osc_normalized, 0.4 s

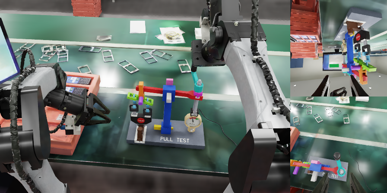R 375 -144 348, 74 13 -66, 18 -98 0, 36. L 274 128 190, 22 -79 -57, 97 26 2, 36. Camera -262 -45 730, 76 8 -64, 10 -99 0

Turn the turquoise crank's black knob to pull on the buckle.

done
